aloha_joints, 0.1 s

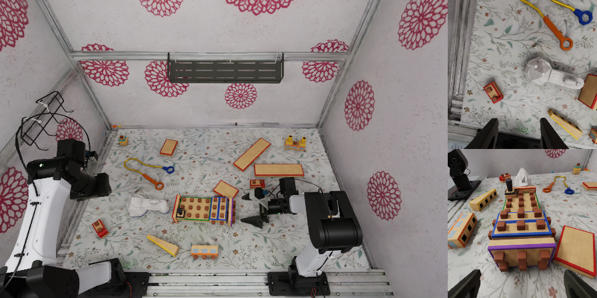R joints 2 96 32 -5 -73 -65, 243 -134 71, 6 96 -27, 100 -8 -5, 91. L joints 12 71 76 -79 0 -1, 237 350 223, 29 6 -95, 20 -98 0, 45. Camera -130 -65 890, 63 1 -77, 0 -100 -1
[0.203, 1.244, 1.335, -1.372, 0.006, -0.013, 0.50, 0.039, 1.682, 0.552, -0.088, -1.273, -1.135, 0.99]

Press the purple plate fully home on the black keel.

[0.203, 1.244, 1.335, -1.372, 0.006, -0.013, 0.50, 0.032, 1.567, 0.584, -0.409, -1.179, -1.048, 1.00]
